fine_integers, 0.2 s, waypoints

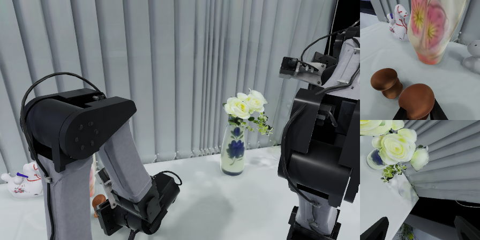R 235 -347 320, 84 -3 -54, 47 -45 76, 91. L 271 170 44, 77 54 -35, 56 -83 -4, 25. Camera -334 133 560, 87 -24 -43, -27 -96 0
23499,-34679,31954,20297,12323,10862,9050,27090,16987,4362,-22218,-6502,-15251,2548

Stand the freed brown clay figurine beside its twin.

23497,-34686,31938,20307,12318,10848,9178,26893,16871,3154,-22311,-6652,-15428,1851
